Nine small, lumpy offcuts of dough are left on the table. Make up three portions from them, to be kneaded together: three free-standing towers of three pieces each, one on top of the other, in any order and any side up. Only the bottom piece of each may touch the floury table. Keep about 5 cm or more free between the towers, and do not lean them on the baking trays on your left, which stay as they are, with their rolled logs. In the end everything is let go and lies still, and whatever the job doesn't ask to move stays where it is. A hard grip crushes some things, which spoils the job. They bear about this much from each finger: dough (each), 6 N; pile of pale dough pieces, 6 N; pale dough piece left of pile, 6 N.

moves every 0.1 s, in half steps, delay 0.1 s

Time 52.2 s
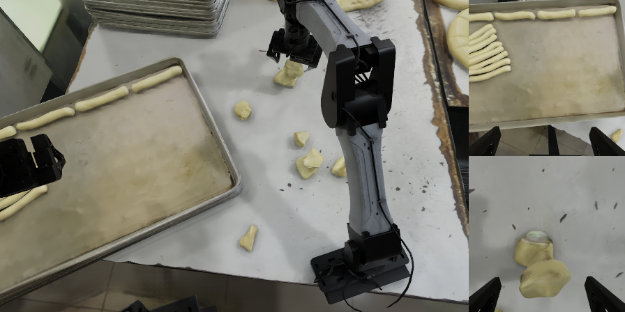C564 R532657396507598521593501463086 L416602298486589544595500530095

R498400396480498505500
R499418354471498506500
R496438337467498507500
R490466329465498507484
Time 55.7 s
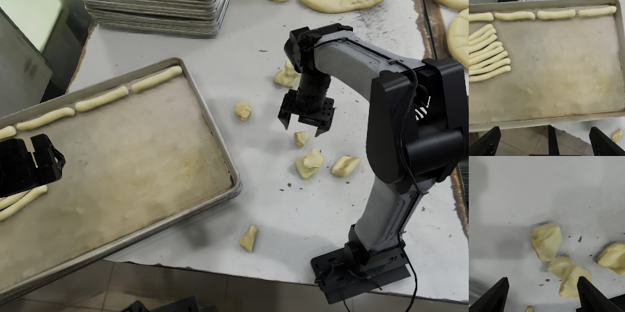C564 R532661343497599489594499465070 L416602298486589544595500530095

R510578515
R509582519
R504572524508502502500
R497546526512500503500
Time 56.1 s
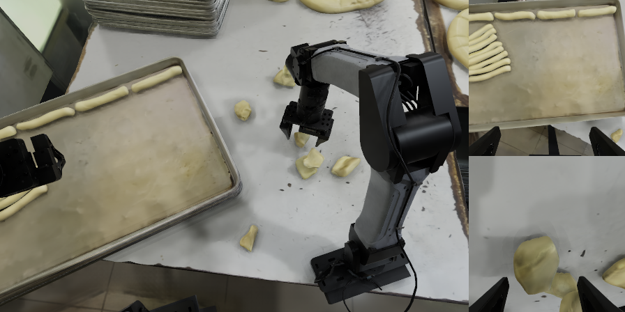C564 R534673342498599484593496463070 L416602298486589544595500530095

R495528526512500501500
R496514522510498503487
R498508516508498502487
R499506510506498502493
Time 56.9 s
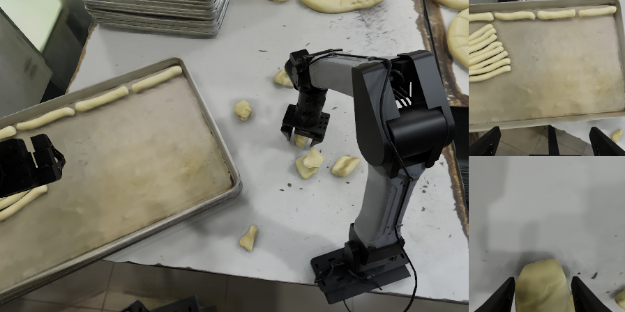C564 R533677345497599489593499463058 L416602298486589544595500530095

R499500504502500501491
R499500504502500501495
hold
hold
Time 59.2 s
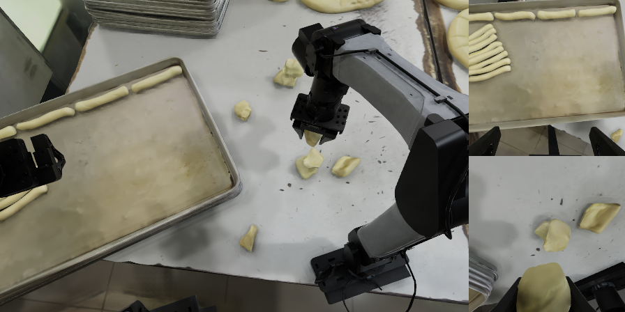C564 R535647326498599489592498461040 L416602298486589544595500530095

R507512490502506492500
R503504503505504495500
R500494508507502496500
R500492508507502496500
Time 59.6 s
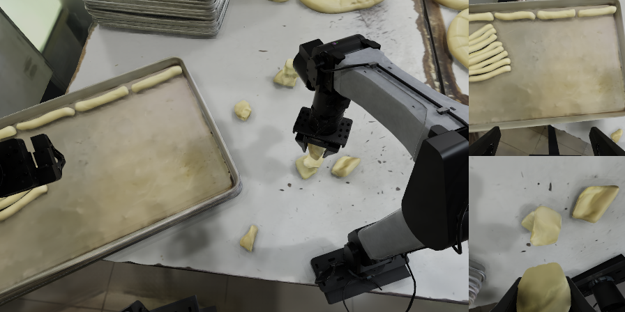C564 R536650324499599487591496460040 L416602298486589544595500530095

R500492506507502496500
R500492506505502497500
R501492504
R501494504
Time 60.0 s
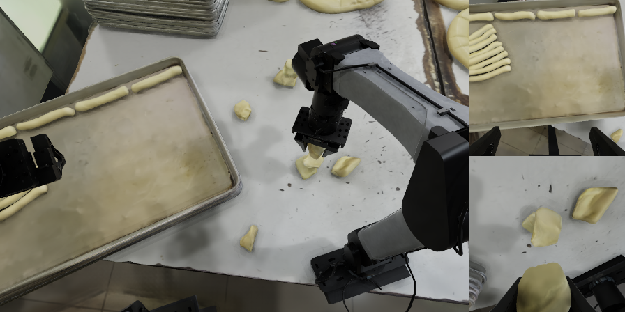C564 R536650324500599488591495459040 L416602298486589544595500530095

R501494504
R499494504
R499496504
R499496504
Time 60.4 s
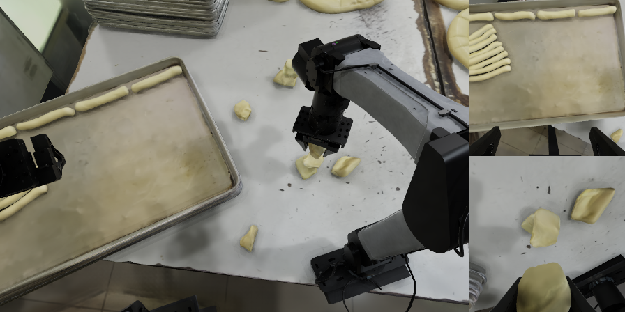C564 R536649324500599489591495459040 L416602298486589544595500530095

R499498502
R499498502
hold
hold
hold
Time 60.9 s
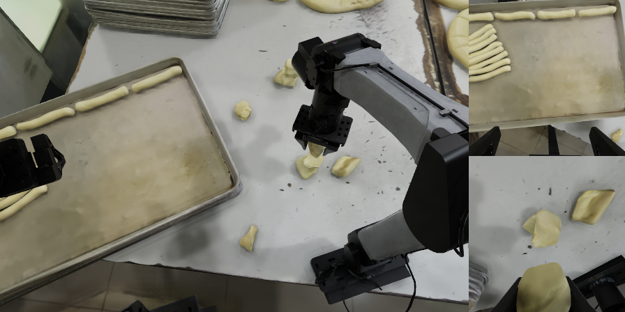C564 R536649324500599490591496459040 L416602298486589544595500530095

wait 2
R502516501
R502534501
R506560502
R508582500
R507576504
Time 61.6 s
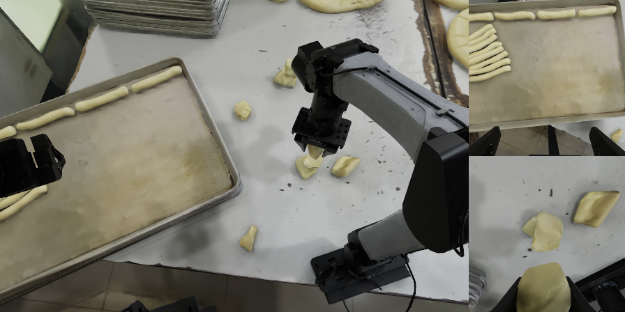C564 R536654324500599490591495459040 L416602298486589544595500530095

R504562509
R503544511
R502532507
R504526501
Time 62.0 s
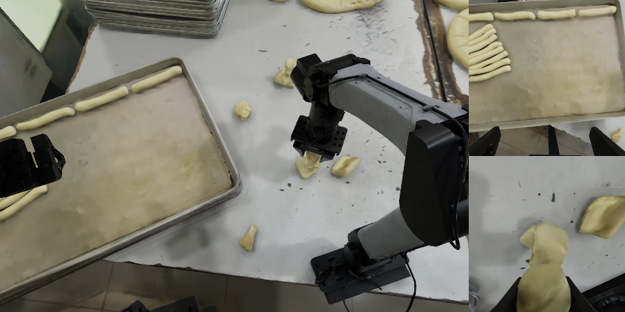C564 R536659325500600491591497458040 L416602298486589544595500530095

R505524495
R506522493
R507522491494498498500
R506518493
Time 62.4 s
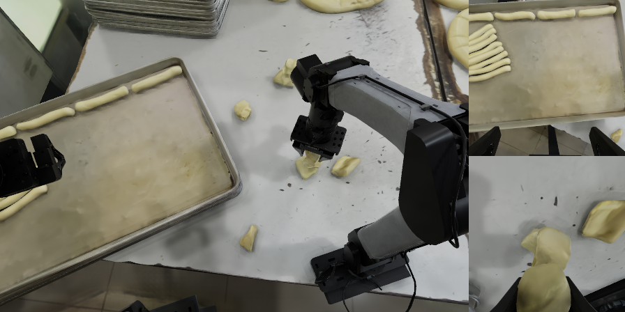C564 R536661325500600491591496459040 L416602298486589544595500530095

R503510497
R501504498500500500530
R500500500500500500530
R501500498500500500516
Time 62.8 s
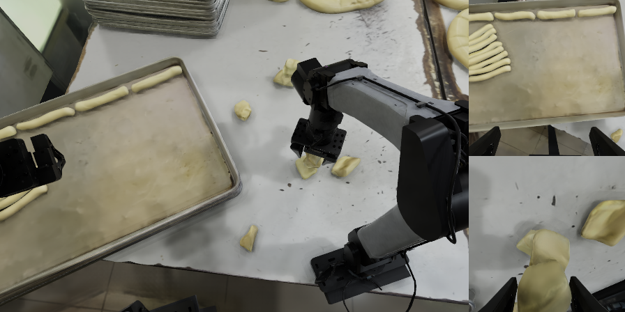C564 R536662325500599490591496459070 L416602298486589544595500530095

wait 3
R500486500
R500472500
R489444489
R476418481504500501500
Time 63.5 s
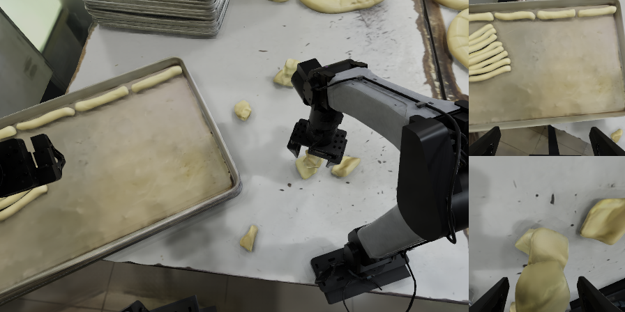C564 R537661324500599489591495459070 L416602298486589544595500530095

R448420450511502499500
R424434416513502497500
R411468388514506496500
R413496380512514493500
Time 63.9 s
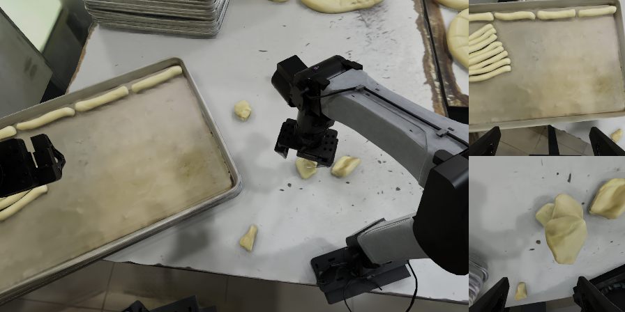C564 R524651315500600497594499467070 L416602298486589544595500530095

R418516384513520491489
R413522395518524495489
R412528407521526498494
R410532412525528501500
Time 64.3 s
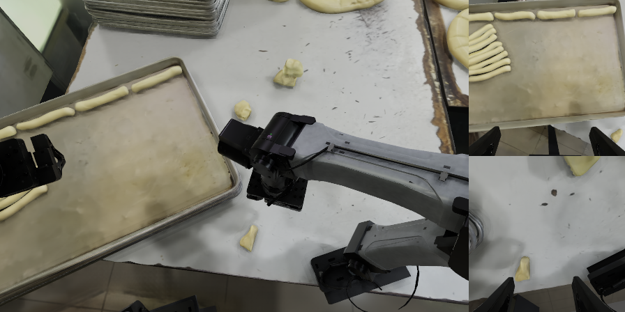C564 R510654294505600502595496470059 L416602298486589544595500530095

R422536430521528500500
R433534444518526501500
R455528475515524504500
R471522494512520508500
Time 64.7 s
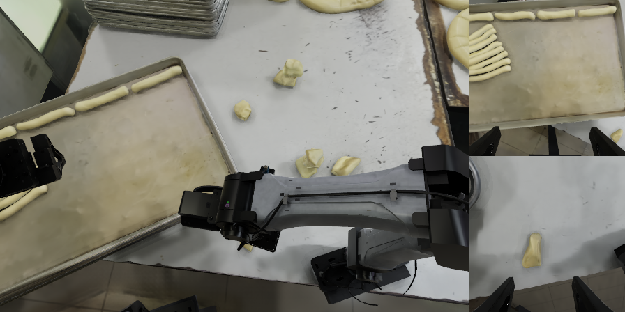C564 R500662282509599509593495465059 L416602298486589544595500530095

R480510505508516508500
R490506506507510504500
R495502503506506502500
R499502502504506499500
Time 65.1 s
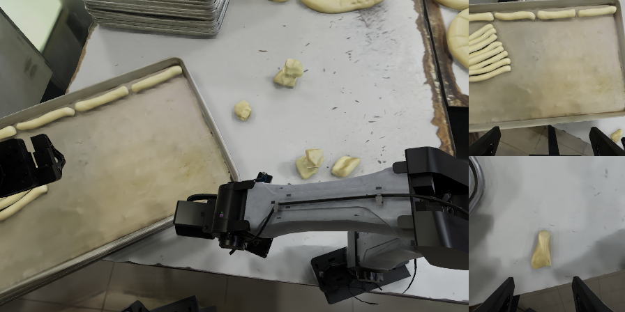C564 R498663282505599511592499460059 L416602298486589544595500530095

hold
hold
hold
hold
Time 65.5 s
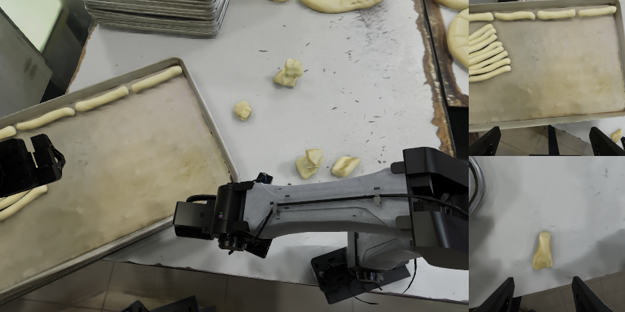C564 R498663282506599512591500458059 L416602298486589544595500530095

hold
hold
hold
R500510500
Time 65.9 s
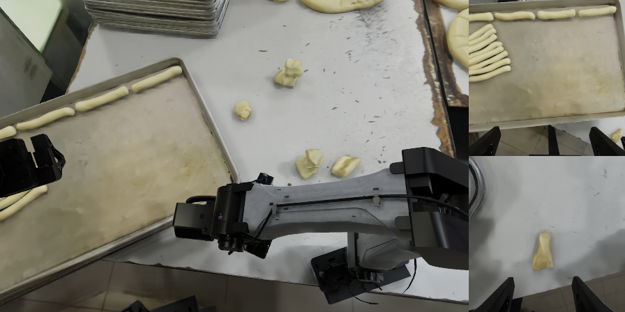C564 R498663282506599512591500458059 L416602298486589544595500530095

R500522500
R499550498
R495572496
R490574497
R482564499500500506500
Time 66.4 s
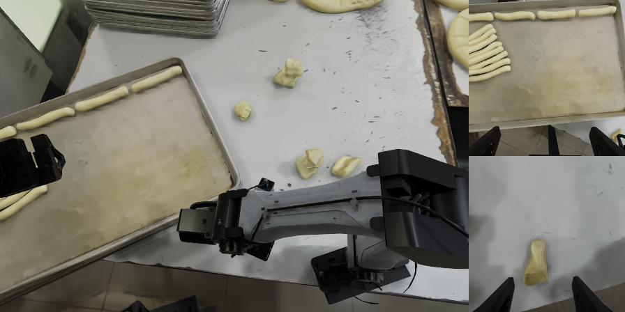C564 R500673282511599512591495458059 L416602298486589544595500530095

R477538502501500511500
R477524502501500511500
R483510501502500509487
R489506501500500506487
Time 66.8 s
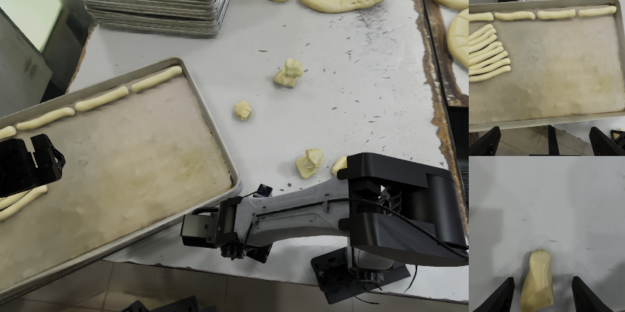C564 R498678282508599512591498458053 L416602298486589544595500530095

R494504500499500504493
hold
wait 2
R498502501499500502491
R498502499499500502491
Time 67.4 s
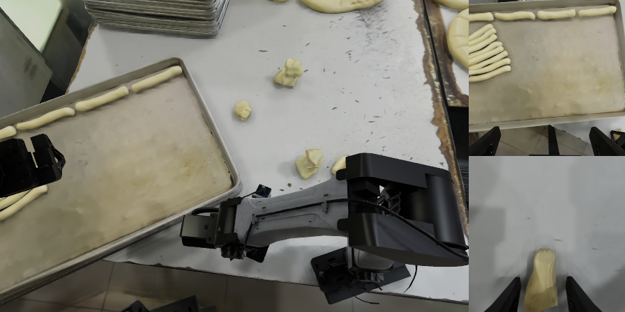C564 R497678282506599513591500458043 L416602298486589544595500530095

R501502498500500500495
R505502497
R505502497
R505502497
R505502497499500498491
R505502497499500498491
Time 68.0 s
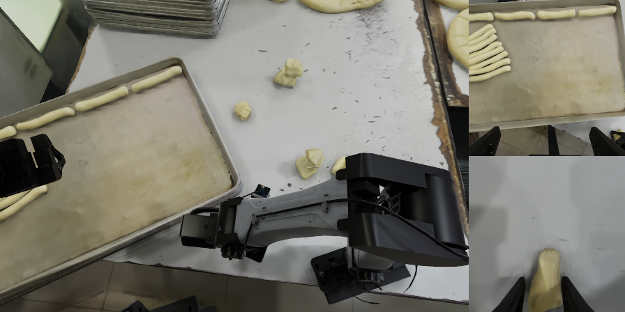C564 R496678282505599513591501458034 L416602298486589544595500530095

R507500498499500498495
R507500498
R507500498
R507500498
R507486498
R507472498
R507432498
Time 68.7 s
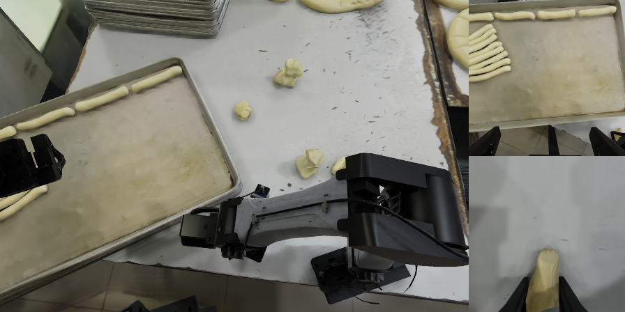C564 R497678282505599513591501458030 L416602298486589544595500530095

R504392499
R490360528497492503500
R493352556495484503500
R508378591493472496500
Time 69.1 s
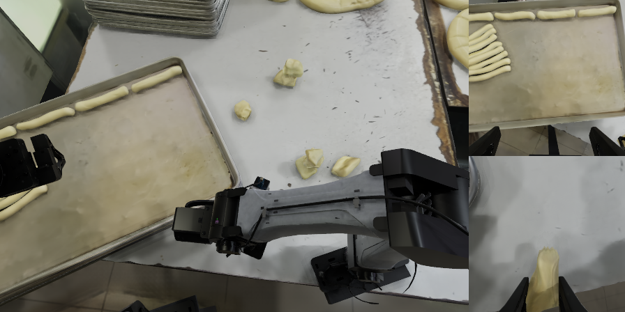C564 R495662285504599512591501458030 L416602298486589544595500530095

R518404613492460492500
R517428625490450491500
R509446629490442493500
R502464634487436494500
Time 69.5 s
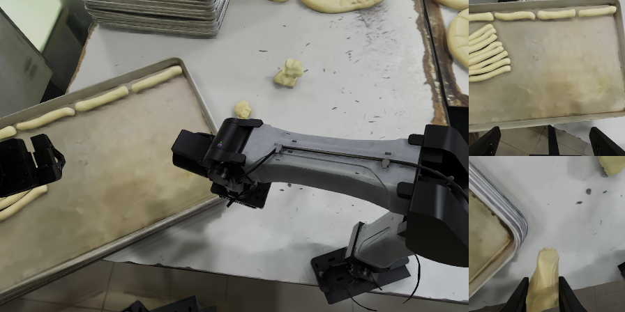C564 R498650307506599509595497469030 L416602298486589544595500530095

R499472637488434497500
R494476640490434499500
R492480641491434502500
R492488641491434504500
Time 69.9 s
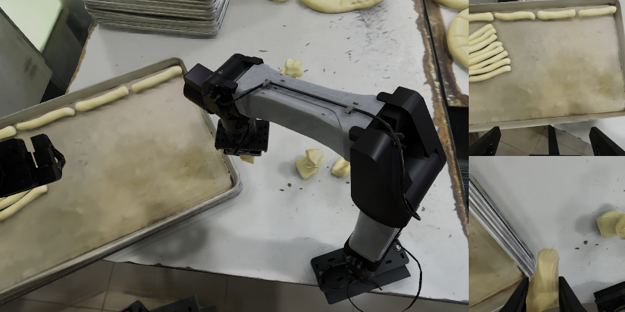C564 R498649330508600504599492493030 L416602298486589544595500530095

R493492642491436504500
R496500638491438504500
R495504636491440504500
R497510613491446504500
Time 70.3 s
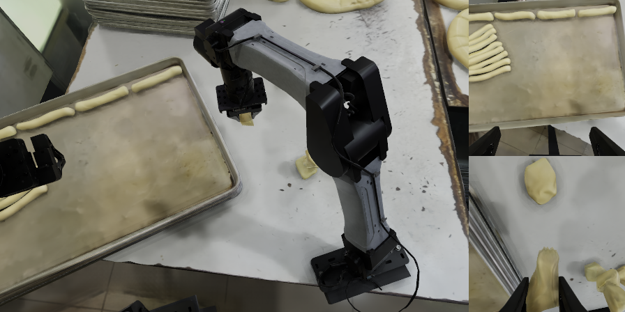C564 R498652355507600501598493518030 L416602298486589544595500530095

R497512593491452504500
R500510552493464502500
R500506529495474503500
R502496509496482501500
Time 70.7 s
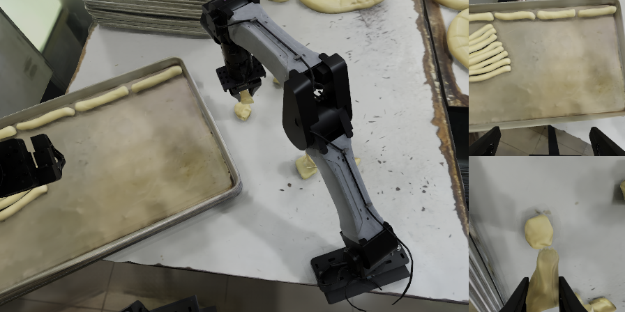C564 R499656367507600498594494534030 L416602298486589544595500530095

R497488510499488504500
R493486509503492505500
R495488505503496505500
R494490507503496505500
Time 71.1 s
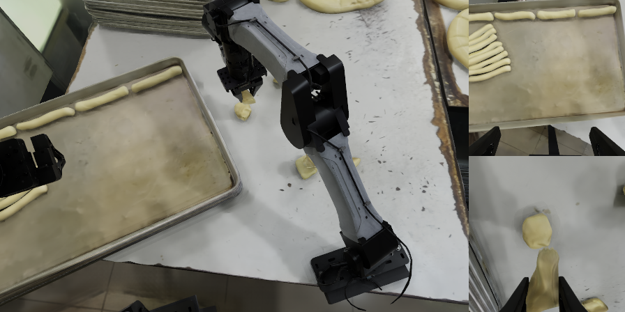C564 R499656367508600497592494538030 L416602298486589544595500530095

R494490507503496505500
R494490507503498505500
R494490507
R495490505
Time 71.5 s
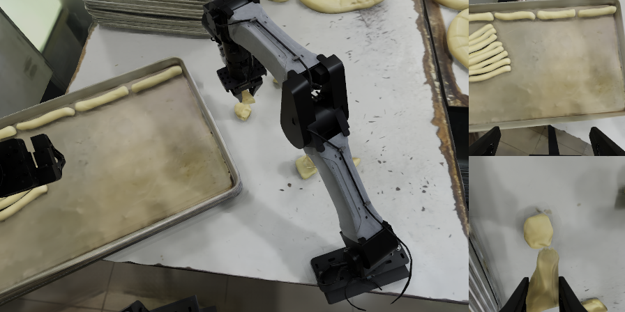C564 R498656368507600498592495539030 L416602298486589544595500530095

R497494503
hold
hold
hold
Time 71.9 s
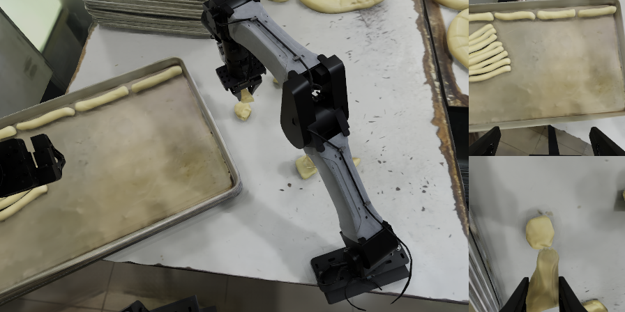C564 R498655368506600498592495539030 L416602298486589544595500530095

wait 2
R499516504
R498532506
R497558512
R496580515
R495570519
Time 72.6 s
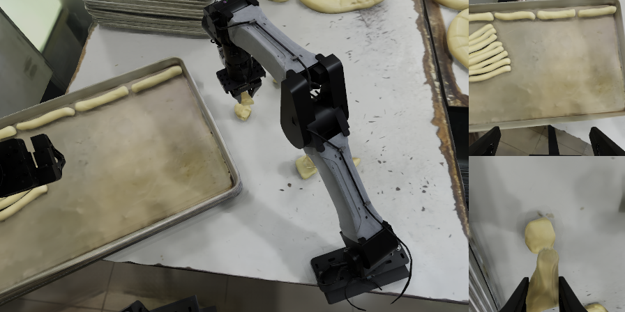C564 R498661368506600497592495539030 L416602298486589544595500530095

R495560519
R496546515
R497536510
R498530506
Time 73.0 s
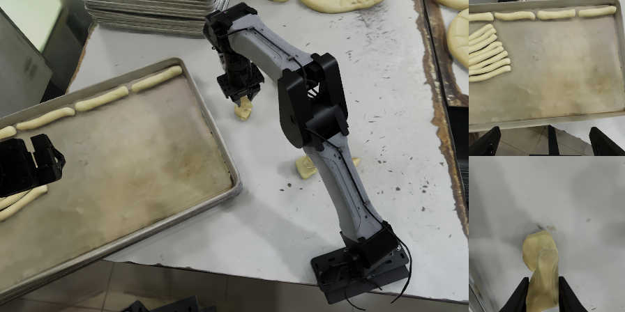C564 R497665370505600499592496539030 L416602298486589544595500530095

R502526501
R502526499
R502526499
R505524497
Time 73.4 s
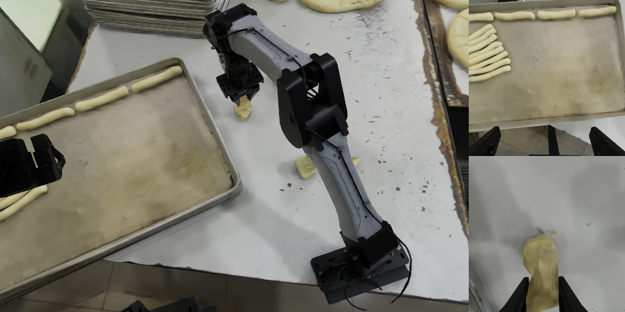C564 R496666371505600500592496539030 L416602298486589544595500530095

R503522497
R502514499498498499529
R501506502500500500529
R499500502500500500516
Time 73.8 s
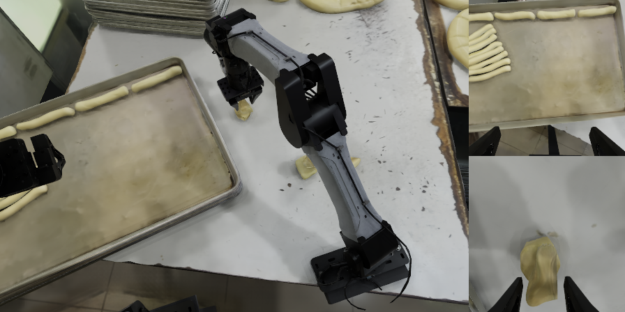C564 R497669371506600498592495539058 L416602298486589544595500530095

hold
hold
hold
R500480500
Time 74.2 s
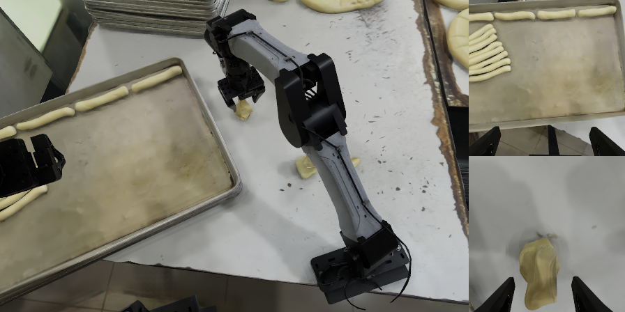C564 R497669371506600498592495539059 L416602298486589544595500530095

R498466499
R514436487501492504500
R531414471500486508500
R566406444501472517500
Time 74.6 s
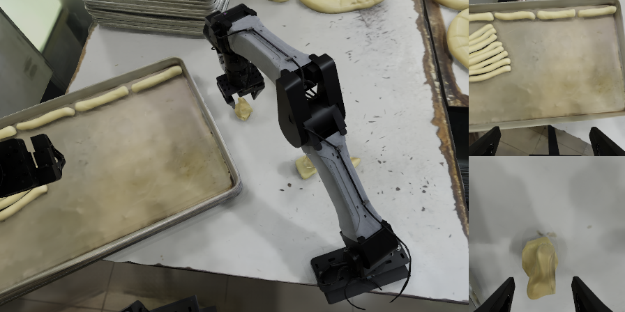C564 R498666370505600497591496542059 L416602298486589544595500530095

R588388431509462526500
R599396428519452535500
R591414442528446541500
R587444443530440542500
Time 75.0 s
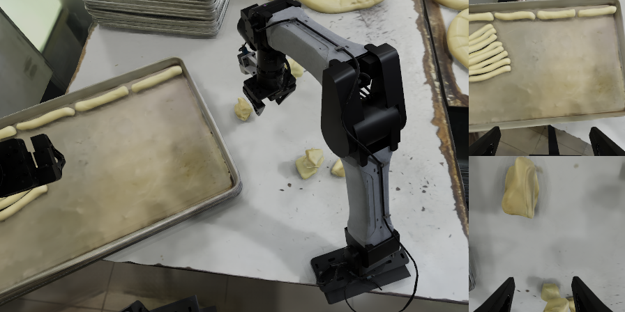C564 R517653355495600497583506555059 L416602298486589544595500530095

R585464443528436541500
R586474439532434540528
R584478438534434541528
R583484434539432538515
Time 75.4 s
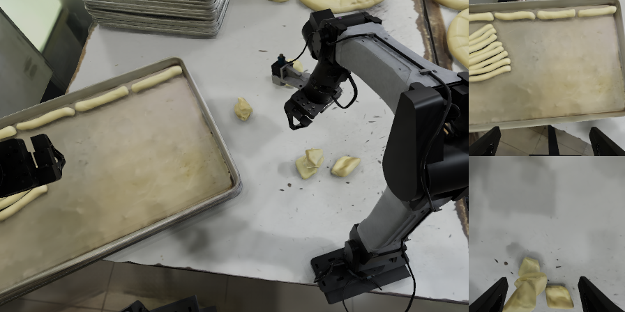C564 R536651343477597501566515574086 L416602298486589544595500530095

R581492433541432539500
R578508430542432535500
R576520430543432533500
R554536442540438528500
